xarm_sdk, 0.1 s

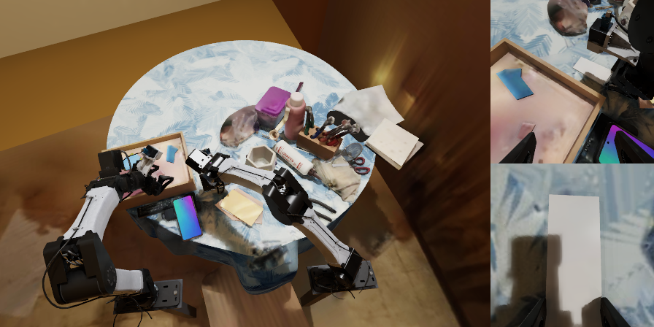R 382 83 17, 37 6 -93, 24 -97 3, 51. L 357 251 148, 54 -56 -63, -70 -72 4, 74. Camera -139 -7 942, 54 -3 -84, -9 -100 -2
right.set_servo_cartesian([381.6, 83.5, 16.9, 178.0, -21.6, 14.6])
right.set_gripper_position(459)
left.set_servo_cartesian([357.0, 250.9, 147.7, 176.2, -50.8, -41.3])
left.set_gripper_position(666)

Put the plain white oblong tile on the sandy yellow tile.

right.set_servo_cartesian([353.1, 58.0, 61.9, 179.2, -22.4, 22.0])
right.set_gripper_position(97)
left.set_servo_cartesian([356.9, 250.7, 147.8, 176.2, -50.7, -41.3])
left.set_gripper_position(659)
